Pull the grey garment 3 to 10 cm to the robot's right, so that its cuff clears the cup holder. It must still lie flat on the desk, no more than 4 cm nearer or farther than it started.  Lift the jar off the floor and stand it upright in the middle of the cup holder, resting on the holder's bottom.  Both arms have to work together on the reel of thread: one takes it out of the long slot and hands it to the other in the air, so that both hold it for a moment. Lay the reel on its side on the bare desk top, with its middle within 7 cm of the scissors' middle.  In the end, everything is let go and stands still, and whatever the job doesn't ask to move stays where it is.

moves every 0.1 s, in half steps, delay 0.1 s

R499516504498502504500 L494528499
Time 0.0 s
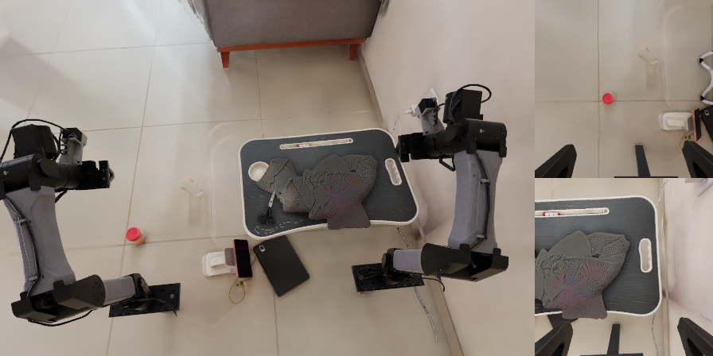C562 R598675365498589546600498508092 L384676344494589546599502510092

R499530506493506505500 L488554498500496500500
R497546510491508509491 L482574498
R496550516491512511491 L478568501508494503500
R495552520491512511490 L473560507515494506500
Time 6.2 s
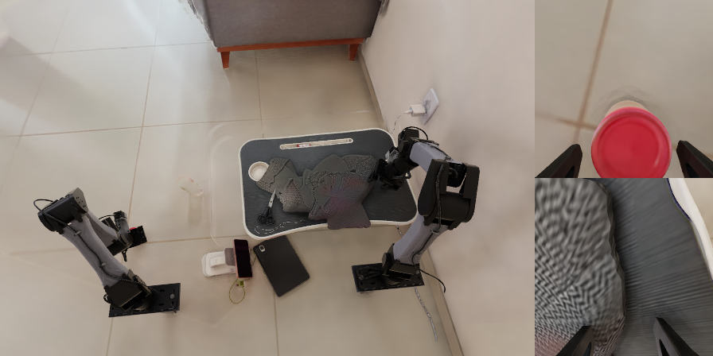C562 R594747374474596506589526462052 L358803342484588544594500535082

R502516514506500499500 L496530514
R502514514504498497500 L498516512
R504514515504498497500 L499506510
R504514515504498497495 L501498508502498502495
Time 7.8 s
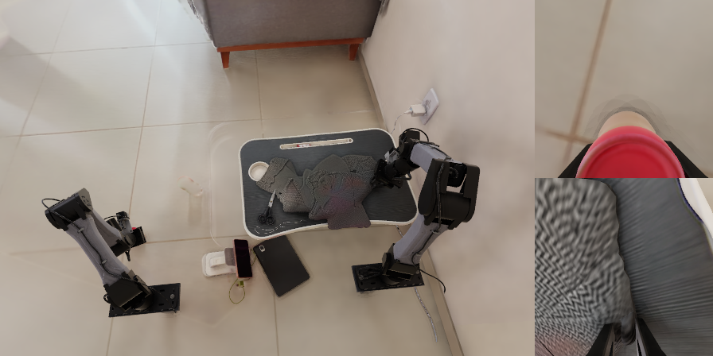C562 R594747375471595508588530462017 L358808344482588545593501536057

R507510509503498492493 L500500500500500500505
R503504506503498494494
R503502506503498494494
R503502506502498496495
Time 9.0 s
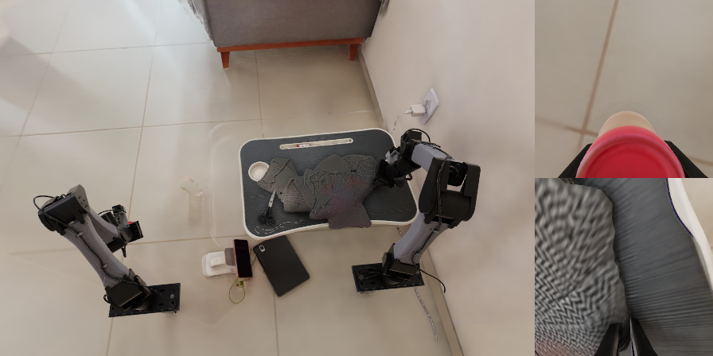C562 R595748375471595509589530465011 L359794346481586548594502534057

R562486506499500492500 L560440504493510495500
R560486504499500492500 L564442504493510495500
R560486502499500492500 L564444502493510495500
R558486501499498492500 L564446502493508495500
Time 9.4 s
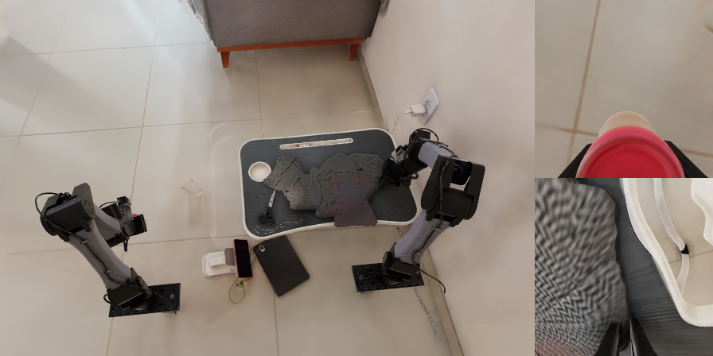C562 R601748377471595510589530466011 L367783350485586550596501527057

R558486501497498492500 L564446504493508495500
R557486499497498494500 L564448502490506497500
R557486499497498494500 L563450500490506497500
R545486496497500494500 L563448498490506497500
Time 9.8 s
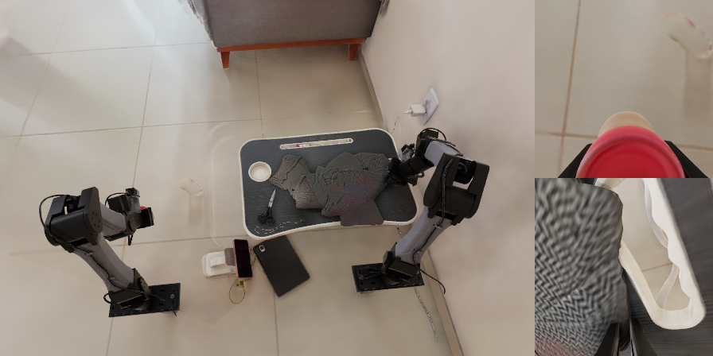C562 R607748377471595510590530467011 L379772354489585551598501519057

R535486496497500494500 L561446500490506497500
R525486495497500494500 L556446503492506499500
R525486495497502494520 L555440511494506499500
R525486495497502494520 L554436517494506501500
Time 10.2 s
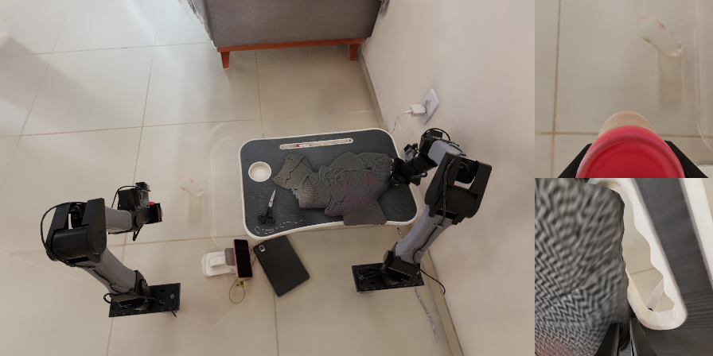C562 R609748377472596510590529468014 L390765356494586550599500512057

R521484497497502496512 L552434519496506501500
R506484499 L554432517496506501500
R500486498 L555434513496506501500
R498492498 L553434513494506501500
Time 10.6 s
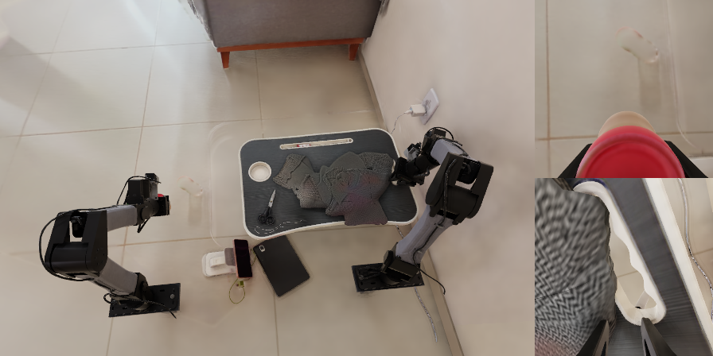C562 R612748377476597509591526467030 L399757359496586550600501506057

R491466493499500506508 L562422518496508501500
R489436495499498506508 L570412523496510501500
R475412507506496503509 L574410522498512502500
R458396517510496499505 L568414519498510502500
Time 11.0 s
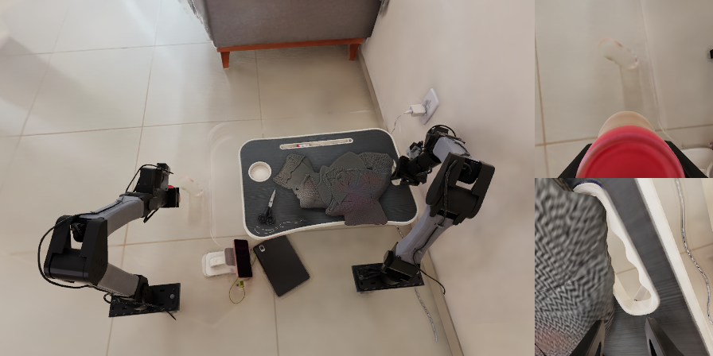C562 R613744377476597507591525466038 L412746364501587550600500497057

R430412525517492494508 L559428512496508501500
R411436533521488493506 L553438509496506501500
R402462538523490491508 L555446511496506501500
R410478541526492489506 L557454513496508503500
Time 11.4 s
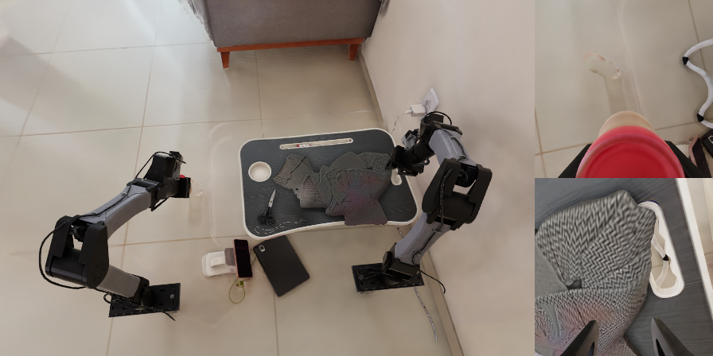C562 R605733381479597512594524474048 L424736368505586550599500490057

R416488546528496487508 L560466516496508503500
R417488554532496488505 L560476518493510505500
R418484560534496488508 L562484516493510505500
R417480562536496488506 L562486520496512503500
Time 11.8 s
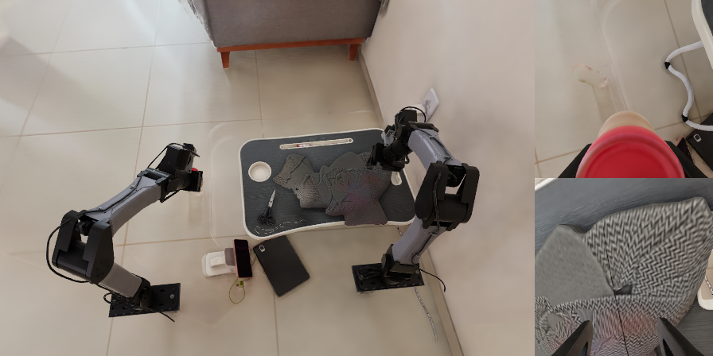C562 R591733386483597516597519484058 L435730372509587549599500483057

R417478562538496489508 L566488521498512504500
R417480562538496489505 L566490522498512504500
R417480562538496489507 L567492525498512504500
R417482562538496489505 L567494525498512504500
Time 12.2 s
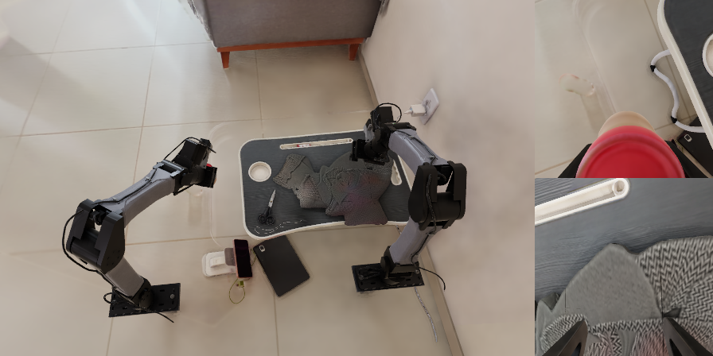C562 R578732392489596527599514493068 L447730376512587548597500475057

R415484566537494491500 L567496525498512504500
R415488568535494490500 L568496523498512504500
R412490571535494490500 L568498523498512504500
R410484577539494491500 L568498523498512504500
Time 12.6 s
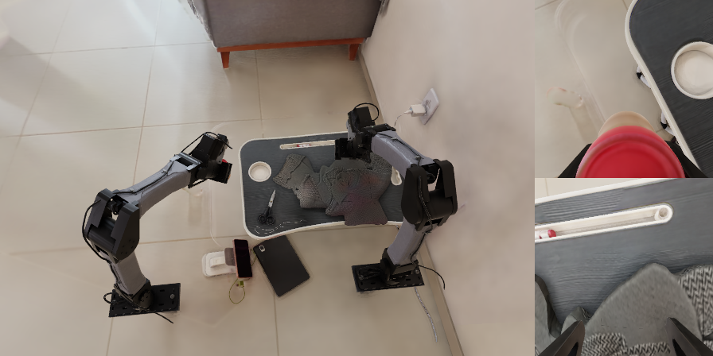C562 R566732397494593536600506501071 L459730380516587547595500468057

R407482581541494493500 L568502523498512504500
R407482583543494493500 L568504521498512504500
R409490581536498499500 L568506519498512504500
R410496577530502502500 L568508519498514504500
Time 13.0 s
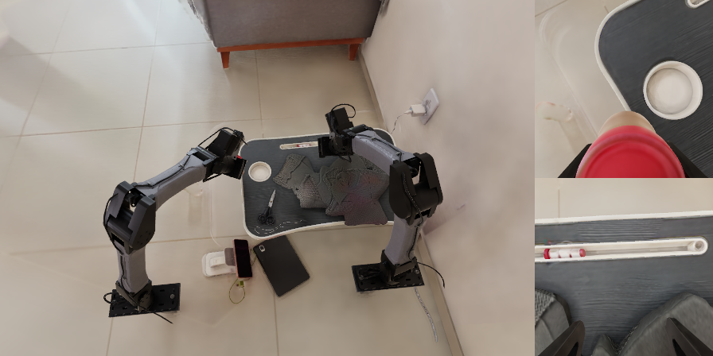C562 R553734404497589545600498509071 L471731385519587546592500462057

R432490562524504505500 L545504512498510504500
R437492554521506507500 L539504511498510504500
R442494547519506508500 L533504508495510505500
R438496546517506508500 L539504511498510504500
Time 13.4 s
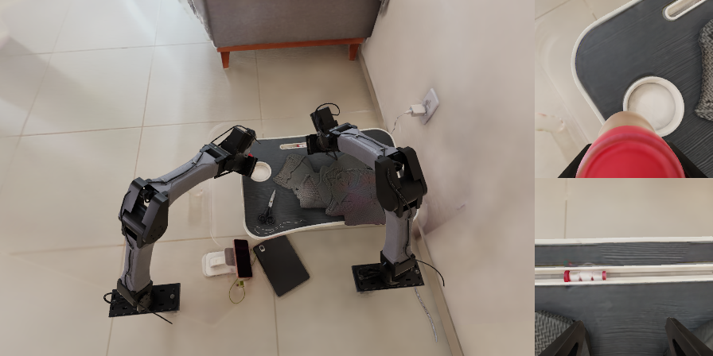C562 R545737411499587550599495510071 L480732388521587545591500458057

R443498537515504510500 L534504504497510506500
R449498534515504510500 L527506497495510505500
R456496531515504510500 L522504501495510505500
R456494531515504508500 L518504502498508504500
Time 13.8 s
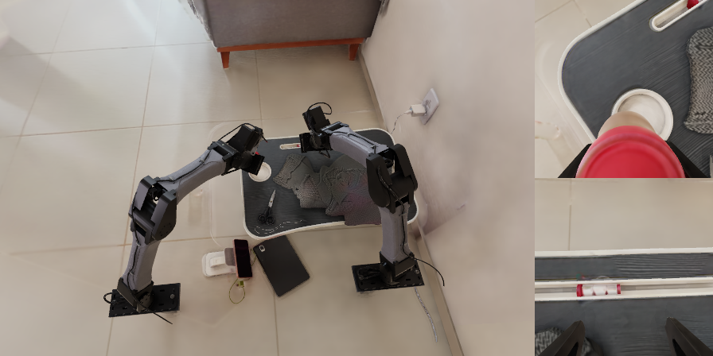C562 R541739414499586550599495510071 L485733389522587545590500456057

R454494528515504508500 L518504500498508504500
R454492528515502508500 L518504498498508504500
R456492527513502510500 L520504501498510504500
R458494527513504510500 L520502501498510504500
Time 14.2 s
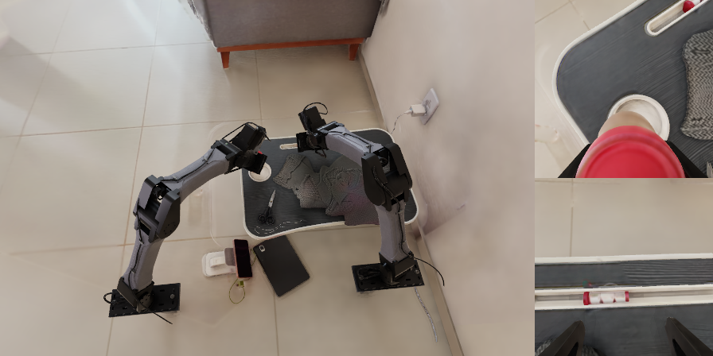C562 R538741416499586551599495510071 L487733391523587545589500455057

R463494523513504510500 L514502498498508504500
R465494518511504507500 L511502495496508503500
R468492516511502507500 L507502493496508503500
R470488516511502507500 L507502495496506503500
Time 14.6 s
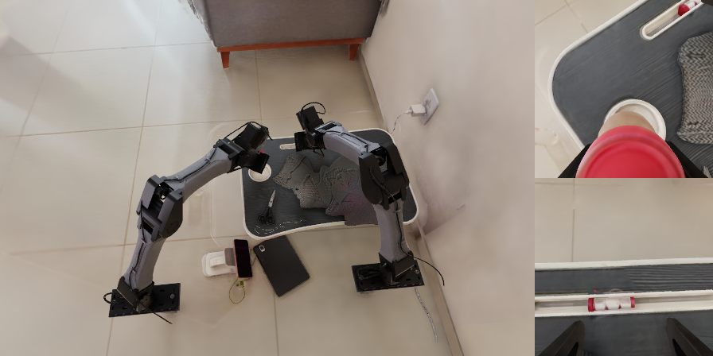C562 R536741417499586551599496509071 L489733391523587545589500454057

R474488515511502507500 L505504495498506504500
R474490515511502507500 L505502495498506504500
R476490513511502507500 L505504495498506504500
R482492514509502505500 L502502496
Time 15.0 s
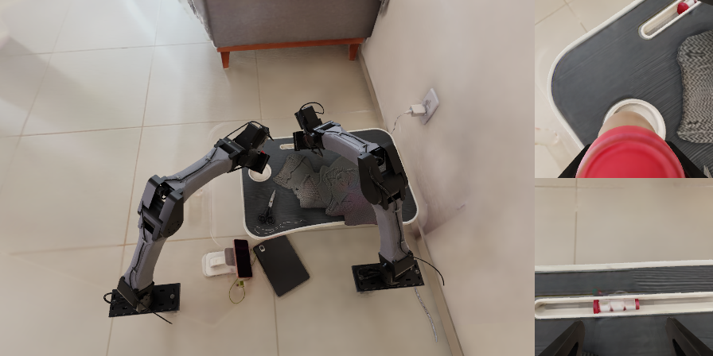C562 R535741417499585552600496509071 L489733391522587544588501453057

R491492511507502505500
R497496508
R499498504
hold
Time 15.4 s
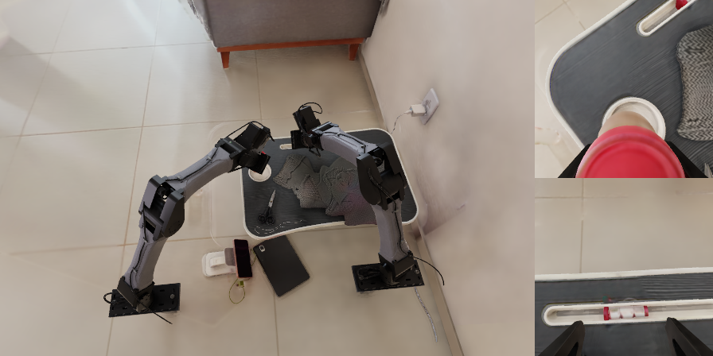C562 R532740419497583556600499508071 L489734391522588543587502451057

R502502498
R502504498
R502504498
R504504499
R502504498
R502502498
R502504498
R502504498
R502502498
R502502498
R502502498
R502504498
R502502498
R502502496
R502516498 L504512499
R502532500 L507524495
R502542502 L507534493
R502550500 L507546491
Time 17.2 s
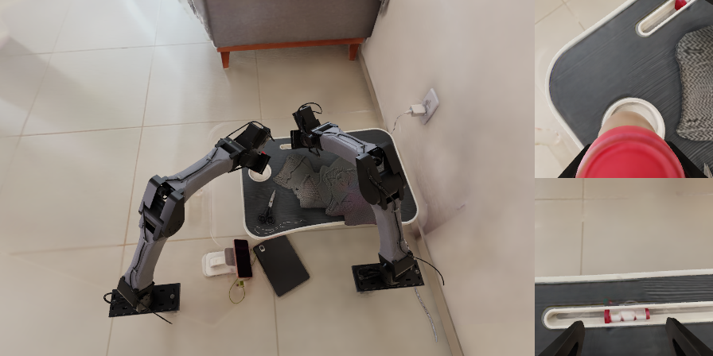C562 R532741419497583556600499508071 L490734391522587543587502451057

R502544498 L503552490
R500534500 L503550494
R500526502 L500548498
R500526502 L498546498
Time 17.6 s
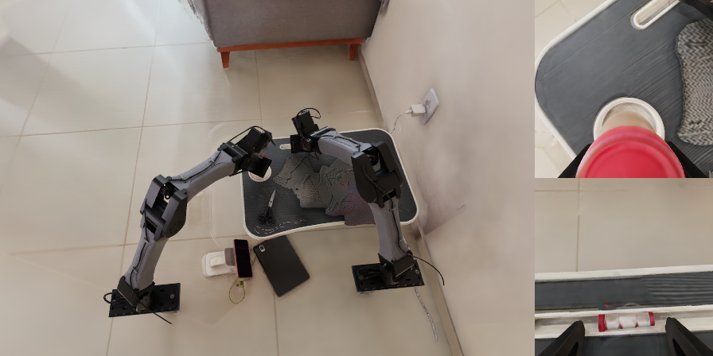C562 R532747419497583555600498508071 L491739390523588543587502450057

R502522500 L498538498
R502516498 L499528496
R502512498500498500495 L499522496
R502508498500498500495 L497520496
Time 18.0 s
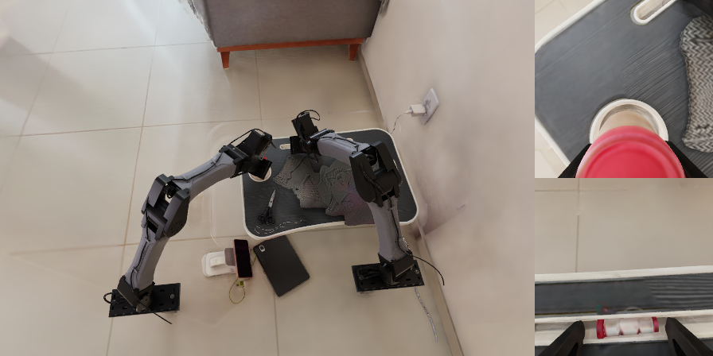C562 R532749420497583556600499508070 L491741390523587543587502450057

R502510496500498500492 L497520494
R502510496498498500492 L497520494
R502508496498498500492 L497516494
R502506496498498500492 L498508498
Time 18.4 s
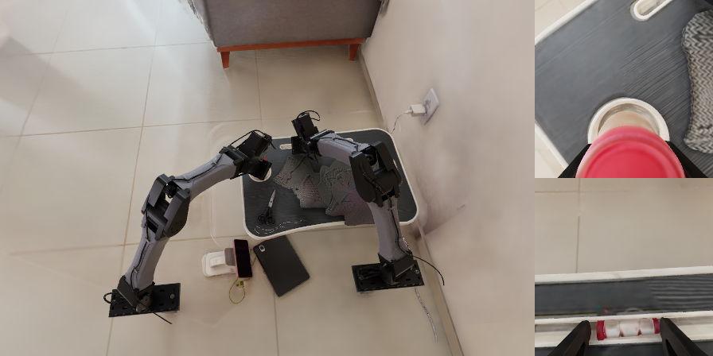C562 R532750420497583556600499508061 L491743390523587543587502450057

R502506496498500500492 L500506500500498500526
R502506496498500500492 L500502500500498500526
R502504496498500500492 L498502500500500500516
R502504496498500500492 L498502500
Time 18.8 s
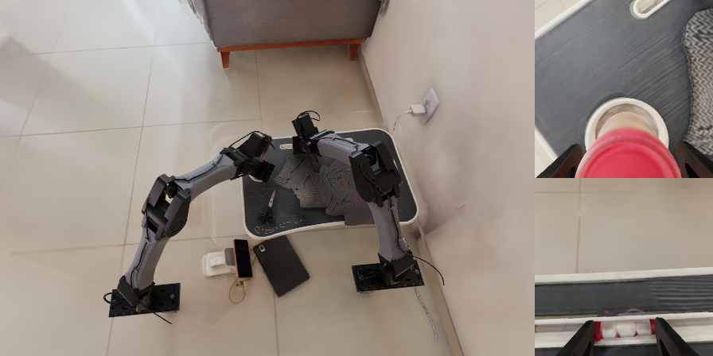C562 R532750420496582557600499508052 L491743390523587543587501451082

R502506496498500500495 L496504498
R502506496498500500506
R502496502 L496484499
R501484508 L498466500
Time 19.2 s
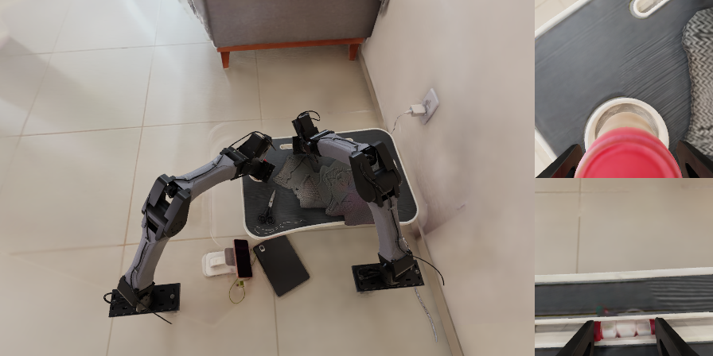C562 R532750420496582557600499508052 L491744389523587543587501451082

R500474514 L498448500
R499464520 L500430502
R498442516 L502404498
R495422509 L501390490
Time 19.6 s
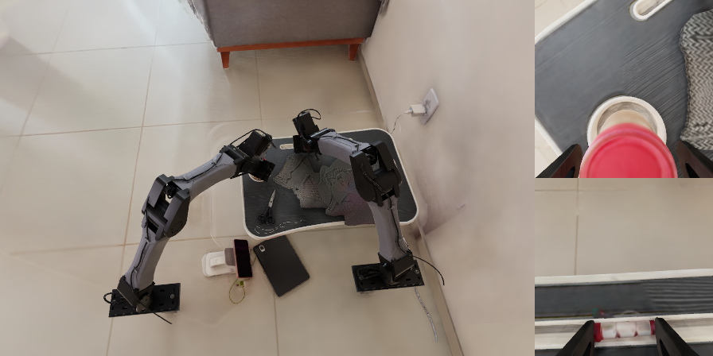C562 R533749420497584555600498508052 L491741389522588542587501451082

R491400495 L501402480491500491495
R488380480 L502414472482498482495
R487372478508500503500 L502426472480498479492
R486364468515488510500 L504426466476496471492
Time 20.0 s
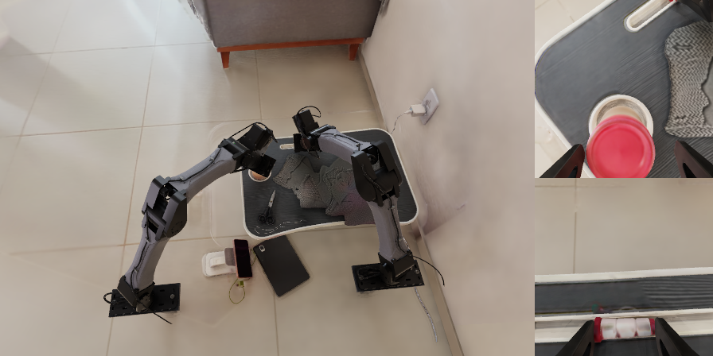C562 R533747419498585552600497508052 L492734388524589538587497451077

R477374461524476517500 L507420465472496464492
R466396449529464522500 L505414460469494460492
R451412453535458527500 L507404459467494456492
R439412460542452532500 L510398455468494454492
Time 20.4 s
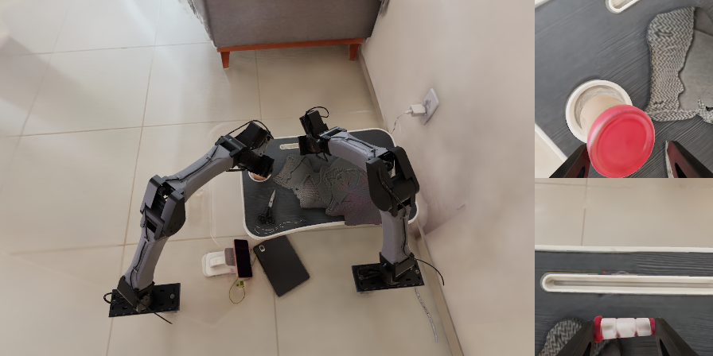C562 R536738411493584553599499514052 L494734383532591526587482454067

R430406461546450534500 L510402451466494453492
R426396462550448537500 L509410447463494455492
R422388464552448539500 L507420444461496455492
R422388462553448541500 L507422446461496457492
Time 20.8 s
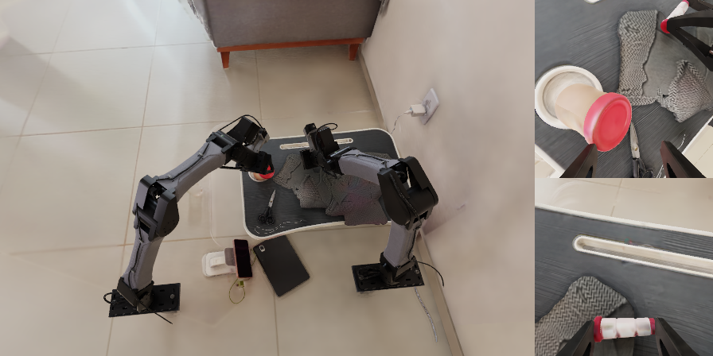C562 R533738399472577557593506537052 L497727377550586512583457464054

R425390458551448541500 L508420451465496455492
R425390454551446541500 L508420469478496465492
R425388452551446541500 L506422483489498472492
R428386448551446541500 L505426495499500480493
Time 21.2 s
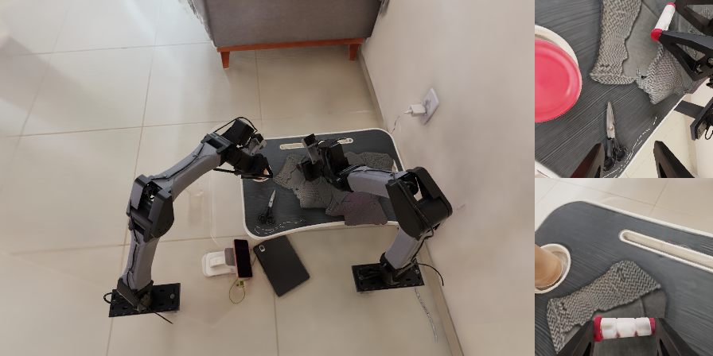C562 R529736390453567558583511554052 L497726371560580499577442476044

R428386446553446541500 L500430498504500482495
R431388443553446541500 L498434502506500485500
R433388439553444541500 L498434502506500487500
R433390443553444541500 L496442501505500489500
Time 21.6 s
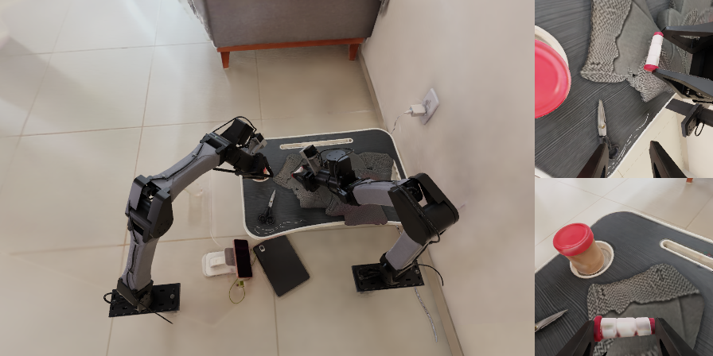C562 R524733381434553553568513572052 L498724370563577497575438478037

R432390447553444541500 L498460502505500493500
R427398454550450539500 L500482500
R429418459542456532500
R436438464533464524500 L502506500
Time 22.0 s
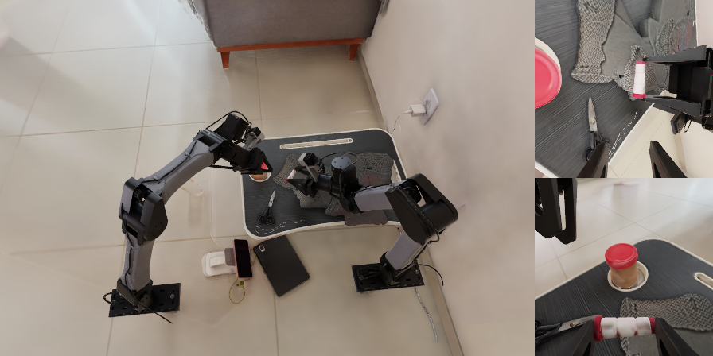C562 R517726372415532542547508588052 L498716370567574499572434476037

R445448475526474519500 L500506500
R453450486522484517500 L500506502
R455452492518488514500 L500506500
R458452497517490512500 L500506500
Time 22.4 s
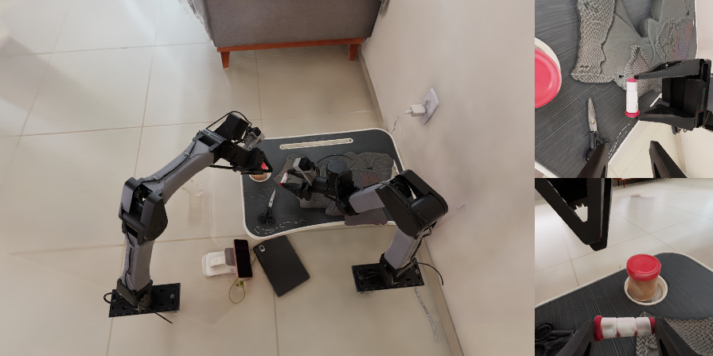C562 R512726369410527535538505592052 L498716370568574499572434476037

R457450503517492512500 L500506502
R457448507517494512500 L500506500
R456448511516496514500 L500506502
R462446513516498514500 L500506500
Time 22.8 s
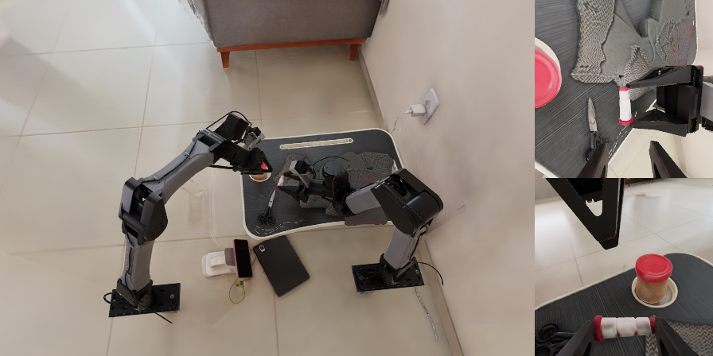C562 R509727367409527533535505594052 L498716370568574499572434476037

R470444514516500514500 L500506500
R474442515516500514500 L500506500
R474440515516500514500 L500506502
R474442513515498512500 L500506500
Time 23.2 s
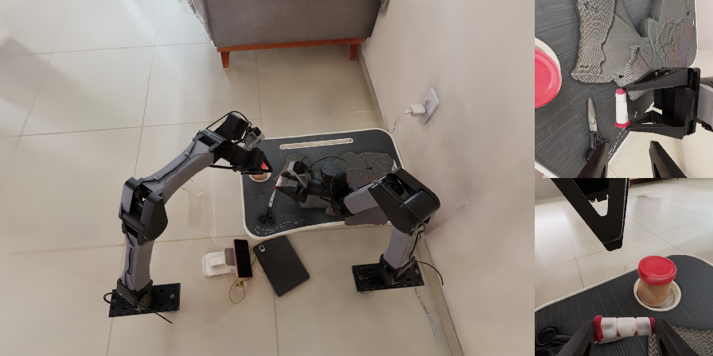C562 R508728367409526532535504594052 L498716370568574499572434476037

R474444513515498512500 L500506500
R478450511513498512500 L500506500
R489464507509500509500 L500504500
R496478503503500504500 L500504500
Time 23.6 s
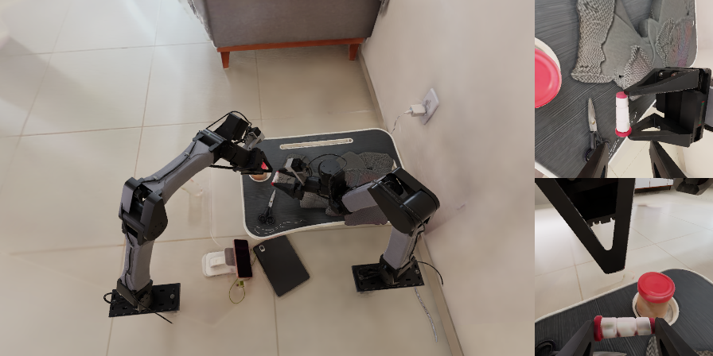C562 R505723368408522533534501594052 L498716370568574499572434476037

R500488502 L500506500
R500490500 L500504500
R500492500 L500504500
R500494498 L500506500
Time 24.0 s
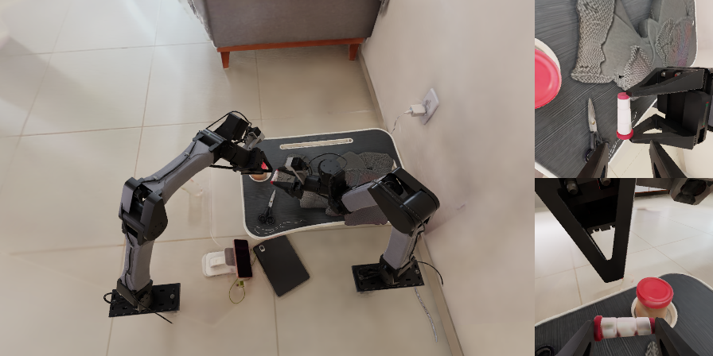C562 R504721369408519533534500594052 L498716370568574499571434476037

R500494500 L500504500
L500506500
L500504500
R500504498 L500504502
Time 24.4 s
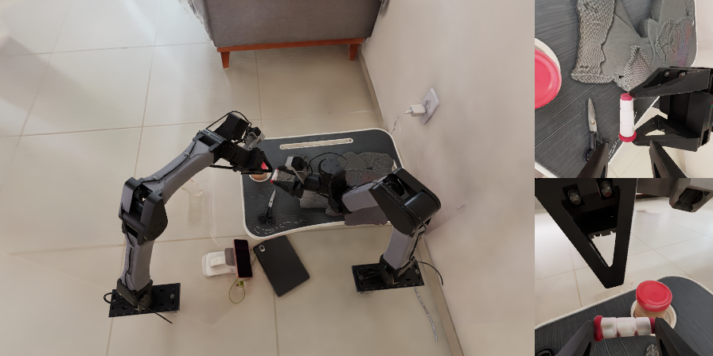C562 R504720369407518533534500594052 L498716370568574499571434476037

R500506498 L500504502
R500506498 L500504502
R500506498 L500504500
R500504498 L500504500
L500504500
hold
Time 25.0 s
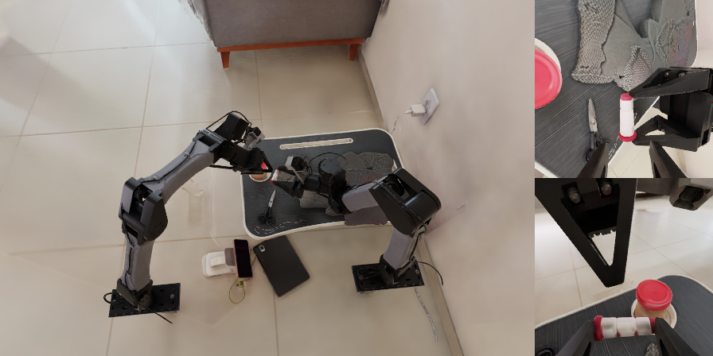C562 R504720369408519533534500594052 L498716370567574500572434476037

hold
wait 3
L512514500
L522524499
L522526501
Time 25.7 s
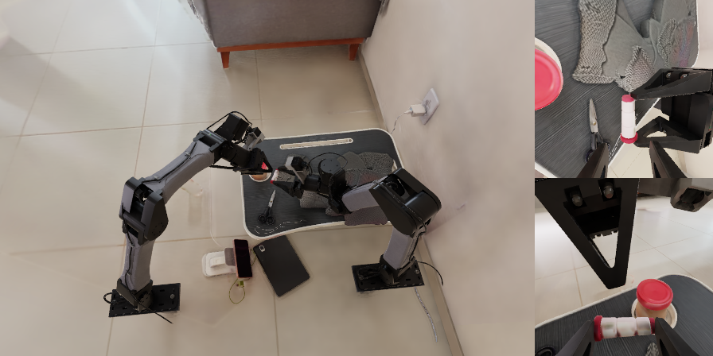C562 R504721369408519533534500594052 L498717371567574500572435476037

L527528497
L527524493
L525522495
L523522495
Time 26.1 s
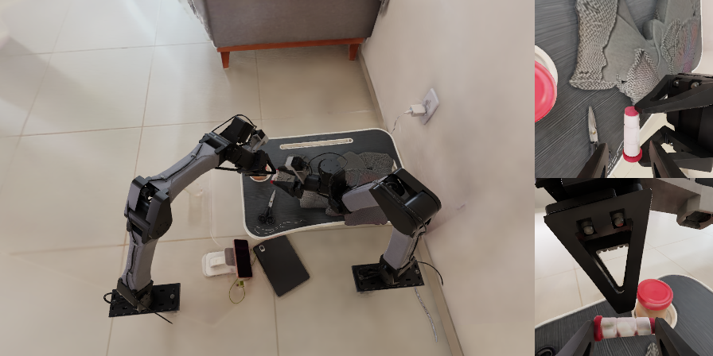C562 R504721369408519533534500594052 L501721371567574500572435476037

L519520494
L517520496
L517520494
L517520494
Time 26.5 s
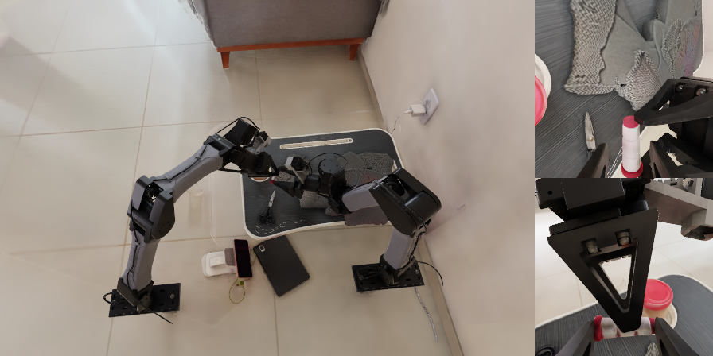C562 R504721369408519533534500594052 L503723371567574500572435476037

L515516494498500500495
L511512493498500500495
L507508495498500500492
L507506495498500500492
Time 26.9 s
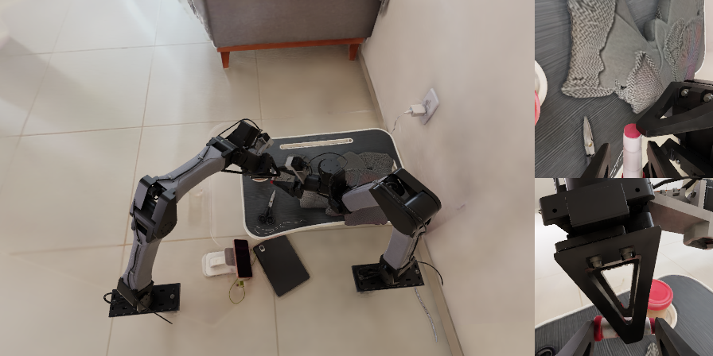C562 R504721369408519533534500594052 L505725371567574500572435476031

L507506495498500500492
L507506495498500500492
L505504495498500500492
L503502494498500500492
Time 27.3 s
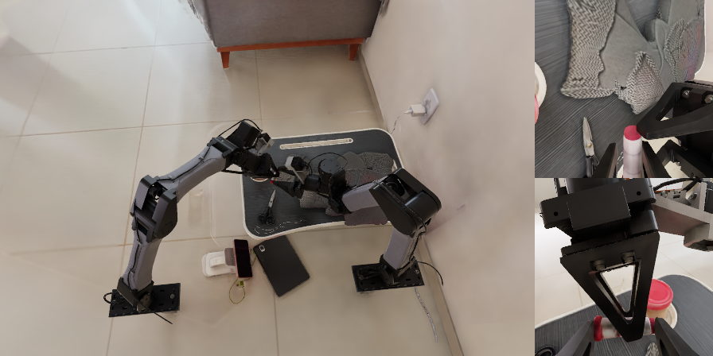C562 R504721369408519533534500594052 L505725371567574500572435476021

L501504496498500502492
L498504498498500502493
L498504498498500502494
L498504498498500502495
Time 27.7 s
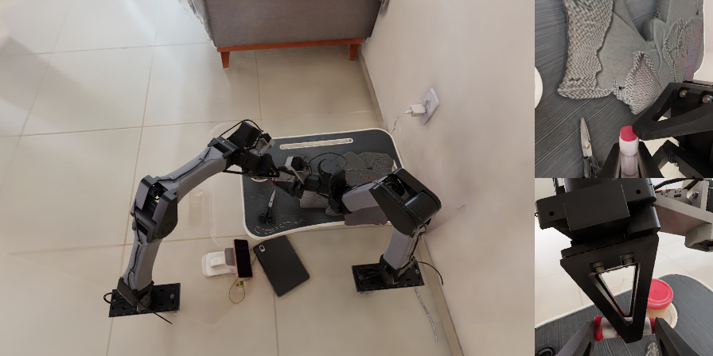C562 R504721369408520533534500594052 L506725371568574500572434476014

L498504498498500502495
L498504498498500502506
L498502498
hold
hold
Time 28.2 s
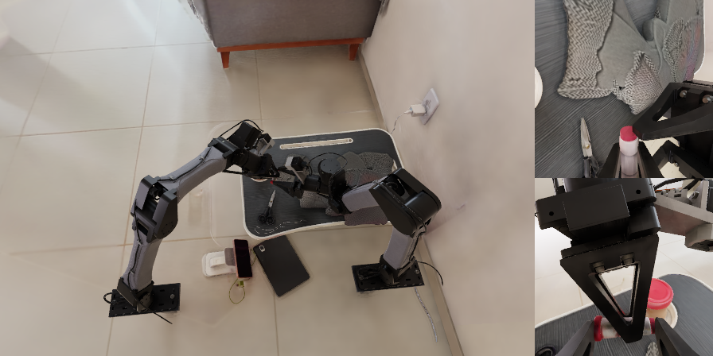C562 R504721369408520533534501594052 L506725371568574500572434476014

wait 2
R500498500502500502523
R502498500502500502523
R502498500502500502514
L503484504504500497500
